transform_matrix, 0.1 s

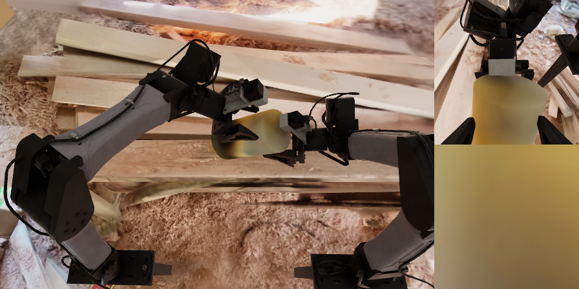R 307 -96 83, 8 96 -26, 100 -9 -3, 73. L 309 -50 184, -8 -82 -56, -100 7 3, 72. Camera -8 -5 763, 41 6 -91, 2 -100 -5
right matrix: 0.050 0.996 0.076 0.307 0.259 -0.087 0.962 -0.096 0.964 -0.029 -0.263 0.083; gripper: 0.073
left matrix: -0.021 -0.997 -0.076 0.309 -0.564 0.075 -0.822 -0.050 0.825 0.026 -0.564 0.184; gripper: 0.072

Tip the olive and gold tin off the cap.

right matrix: 0.035 0.997 0.069 0.307 0.250 -0.075 0.965 -0.095 0.968 -0.017 -0.251 0.087
left matrix: -0.023 -0.997 -0.071 0.310 -0.570 0.072 -0.819 -0.049 0.822 0.021 -0.570 0.183
